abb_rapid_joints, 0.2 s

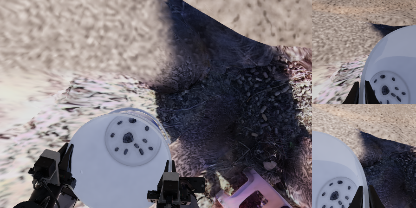R joints 47 65 100 -83 42 31, 227 -146 392, 82 -8 -57, -4 -100 8, 11. L joints -27 66 97 -67 -8 -6, 271 123 386, 78 -23 -59, -28 -96 0, 11. Camera 428 -104 948, -7 -1 -100, 0 -100 1
T_ROB_R: MoveAbsJ [47.1,65.3,100.1,-82.5,41.6,31.2], vmax, fine, tool0;
T_ROB_R: g_MoveTo 10.5;
T_ROB_L: MoveAbsJ [-27.2,65.8,96.8,-66.9,-8.1,-6.1], vmax, fine, tool0;
T_ROB_L: g_MoveTo 10.6;

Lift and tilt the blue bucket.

T_ROB_R: MoveAbsJ [46.3,65.0,101.6,-79.2,41.0,32.3], vmax, fine, tool0;
T_ROB_R: g_MoveTo 0.0;
T_ROB_L: MoveAbsJ [-26.9,65.4,99.1,-64.8,-9.3,-6.6], vmax, fine, tool0;
T_ROB_L: g_MoveTo 0.0;
